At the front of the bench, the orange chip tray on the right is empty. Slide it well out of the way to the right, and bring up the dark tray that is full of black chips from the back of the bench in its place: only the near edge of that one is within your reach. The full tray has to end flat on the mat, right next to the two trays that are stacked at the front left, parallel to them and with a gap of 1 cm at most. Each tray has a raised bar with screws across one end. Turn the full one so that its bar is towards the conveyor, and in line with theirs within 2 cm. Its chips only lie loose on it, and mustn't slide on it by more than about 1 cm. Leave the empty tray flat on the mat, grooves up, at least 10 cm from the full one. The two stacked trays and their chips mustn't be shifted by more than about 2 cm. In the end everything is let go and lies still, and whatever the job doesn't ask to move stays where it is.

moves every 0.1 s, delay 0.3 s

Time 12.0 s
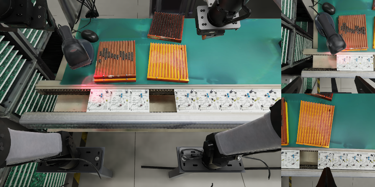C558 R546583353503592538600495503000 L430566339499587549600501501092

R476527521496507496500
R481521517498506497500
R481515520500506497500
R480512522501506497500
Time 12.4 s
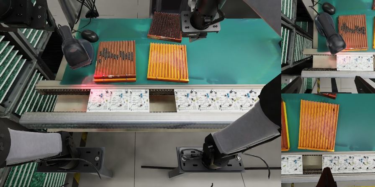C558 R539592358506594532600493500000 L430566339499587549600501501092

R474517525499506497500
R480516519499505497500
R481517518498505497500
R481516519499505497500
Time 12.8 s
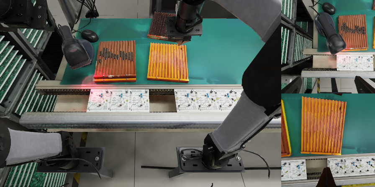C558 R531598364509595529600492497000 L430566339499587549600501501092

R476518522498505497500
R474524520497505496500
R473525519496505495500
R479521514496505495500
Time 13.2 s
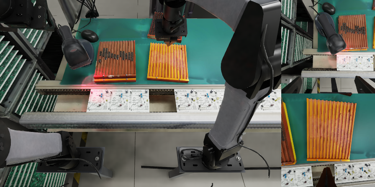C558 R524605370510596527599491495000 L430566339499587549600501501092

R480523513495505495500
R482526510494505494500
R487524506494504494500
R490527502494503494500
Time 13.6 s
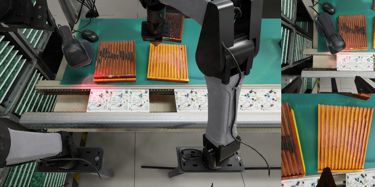C558 R514612377510596526599491493000 L430566339499587549600501501092

R494526498494503494500
R494523500495503494500
R496520499495503495500
R498518497496502495500
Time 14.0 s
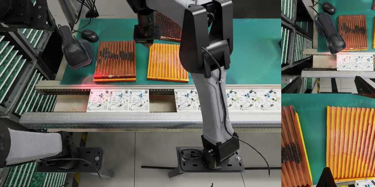C558 R507620382512597523599490491000 L430566339499587549600501501092

R501516495496502495500
R501515495496501495500
R500516496497501495500
R499516497497501495500
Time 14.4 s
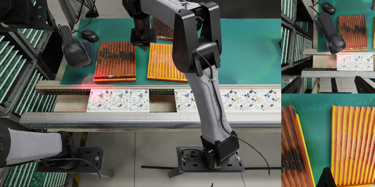C558 R505624384513597521599489490000 L430566339499587549600501501092

R499513497498501496500
R500512498498501496500
R500512499499501496500
R500512498499501496500
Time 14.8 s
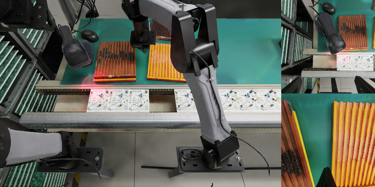C558 R505628383514597519599488490000 L430566339499587549600501501092

R501511498499501496500
R502510497498501496500
R503510496498501495500
R503511495497501495500
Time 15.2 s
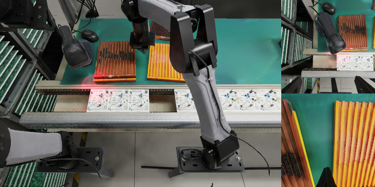C558 R504628384513597520599488490000 L430566339499587549600501501092

R503510496497501495500
R502508496498501496500
R502503497
R503497497
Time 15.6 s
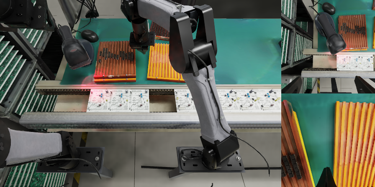C558 R504630384515597519599487490000 L430566339499587549600501501092

R503497497
R502497498
R502497498
R501497499
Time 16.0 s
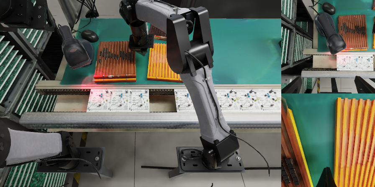C558 R504632384517597519598485489000 L430566339499587549600501501092

R500498500
R500498500
R500497501
R500498501
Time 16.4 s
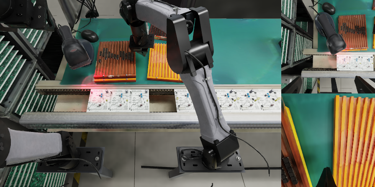C558 R505632383518597518598484490000 L430566339499587549600501501092

R500498501
R500498501
R500498501
R500498501
R500498501
R500500501
R499502500
R499509500501499501500
R500516500502499500500
R500522500
R499521502503499501500
R500515505505499502500
R503513505505499502500
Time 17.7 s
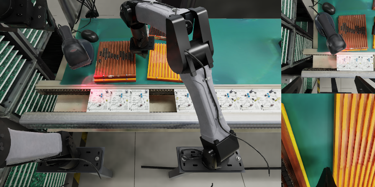C558 R505636381519597516598482490000 L430566339499587549600501501092

R509506504504498502500
R514501504504498502500
R522500502503497501500
R530501501502497501500
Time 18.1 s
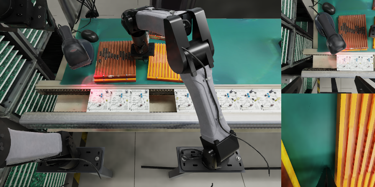C558 R506641381518597517598483490000 L430566339499587549600501501092

R540501500501496500500
R550501499501496498500
R564501497500496496500
R576502495499497493500
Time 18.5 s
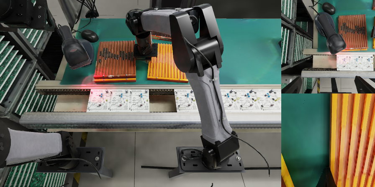C558 R508641380513597520599489492000 L430566339499587549600501501092

R567502496498498491500
R565502496499497491500
R563502495499496491500
R556501494500497491500
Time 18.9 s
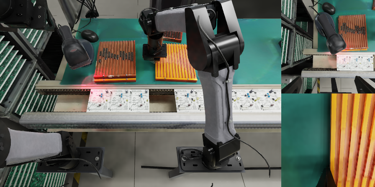C558 R520641380508597521600493495000 L430566339499587549600501501092

R564501494499498491500
R567502495500497491500
R558501495500498491500
R562501496500498491500
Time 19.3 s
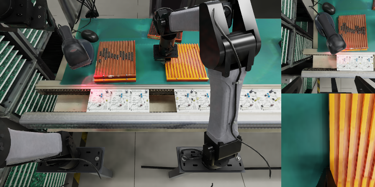C558 R530641379507597521600493499000 L430566339499587549600501501092

R566501496500497490500
R558501496501498491500
R563500496501498491500
R566500497501498491500
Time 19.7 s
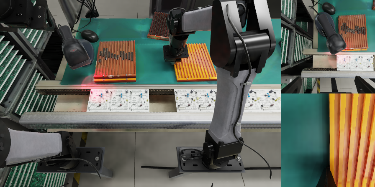C558 R540641379506598521600494503000 L430566339499587549600501501092

R557500497501498491500
R562500497501498491500
R564500498502498490500
R557500499502498491500
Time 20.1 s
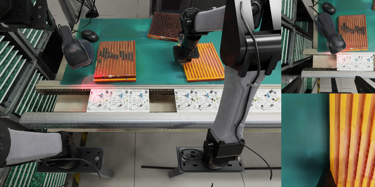C558 R552641378505598521600494506000 L430566339499587549600501501092

R559500499502499490500
R557500500502499490500
R553500500502499490500
R549500500502500490500
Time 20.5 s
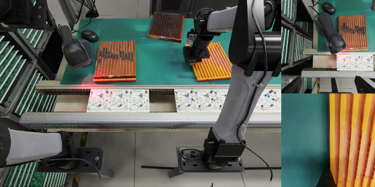C558 R561641378504598520599494510000 L430566339499587549600501501092

R546500501503501491500
R542500502503501491500
R541500503503501491500
R540500503503501491500
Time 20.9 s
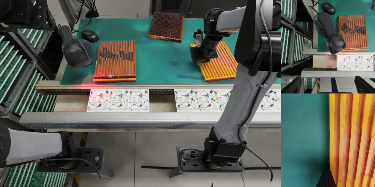C558 R568641377504598521599494512000 L430566339499587549600501501092

R540500504503502491500
R537500504503502491500
R538500505503503491500
R538500505503503491500
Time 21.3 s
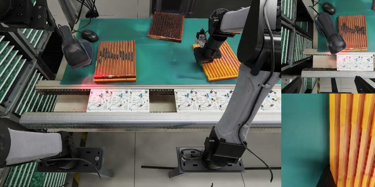C558 R571641377503598521599494514000 L430566339499587549600501501092

R538500505503503491500
R538500505503503491500
R536500506503503490500
R533500506503503490500
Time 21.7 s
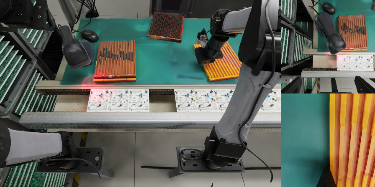C558 R572641377503598521599494515000 L430566339499587549600501501092

R533500506503504490500
R533500506503504490500
R533500506503504490500
R531500506503504491500
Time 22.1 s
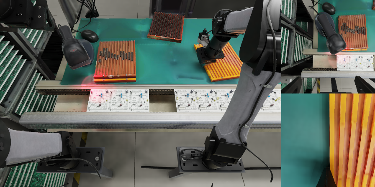C558 R573641377502598521599494515000 L430566339499587549600501501092

R528500507503504491500
R525500507503503492500
R522500507503503493500
R516501507503502494500
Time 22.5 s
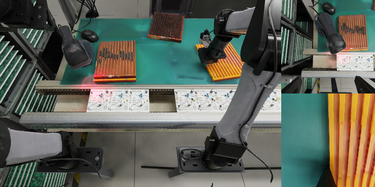C558 R576641376504598521599492515000 L430566339499587549600501501092

R508501507502501497500
R501501506
R499501506
R499501505
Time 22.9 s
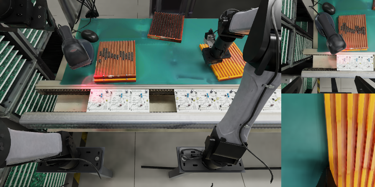C558 R582641377511597522598487512000 L430566339499587549600501501092

R498501504
R498501504
R498500504
R498500504
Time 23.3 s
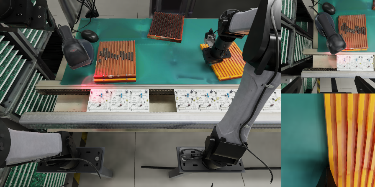C558 R582641377511597521598486512000 L430566339499587549600501501092

R498500504
R498500504
R498500504
R498500504
R498500504
R497500503
R497500503
R495498503
R492496503
R485491504
R478485504502498500500
R471479510502493500500
R464474513502488501500
R458470516502482502500
R451473513499476502500
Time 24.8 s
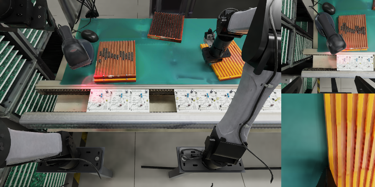C558 R582640378515596522598482512000 L430566339499587549600501501092

R447481508495471503500
R446488505492468503500
R450500502490467503500
R452511500488466502500
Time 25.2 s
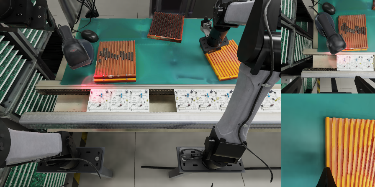C558 R578629391519592535593472523000 L430566339499587549600501501092

R452517499487466502500
R452517500488465503500
R451514502489464503500
R450513503490464504500
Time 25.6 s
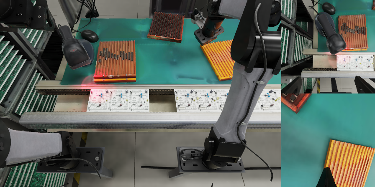C558 R573626399518590540582464544000 L430566339499587549600501501092

R449513504490463504500
R447514503489463504500
R446515501489463505500
R447515497488466505500
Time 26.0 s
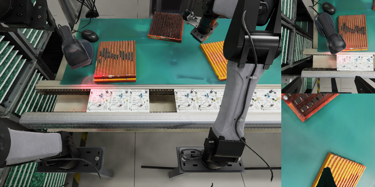C558 R570627408516589543565458563000 L430566339499587549600501501092

R450515490488471507500
R452515487488474507500
R453515485488476508500
R453515486488478509500
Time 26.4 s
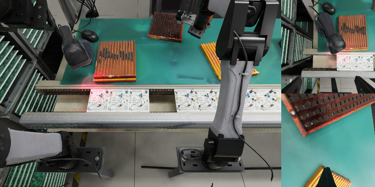C558 R567627416511588546546454576000 L430566339499587549600501501092

R453515484488480509500
R453515483488481510500
R453515482488481510500
R454515482488483510500
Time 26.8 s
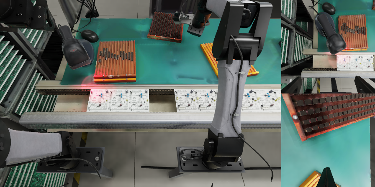C558 R565627419509588547535453581000 L430566339499587549600501501092

R455515481488484510500
R455515480488485510500
R456514478488486511500
R457514477488488511500
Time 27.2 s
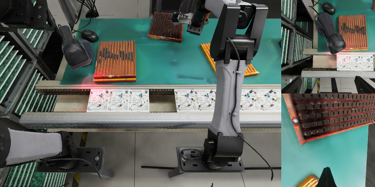C558 R564628421508588547528453584000 L430566339499587549600501501092

R457514476488489511500
R457514477488489511500
R457513477488489512500
R462512478489490511500
